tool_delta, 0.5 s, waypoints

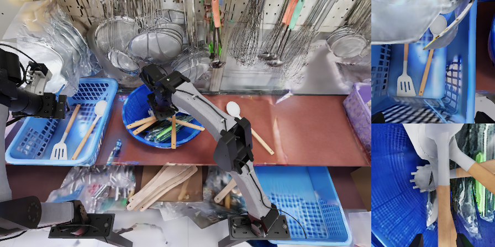R -95 665 501, -23 92 32, 46 39 -80, 36. L -395 519 397, -2 87 48, 100 3 0, 92. Camera 825, 1 83 56, 100 -2 0

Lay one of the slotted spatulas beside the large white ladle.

R501512547497504494501 L500500500
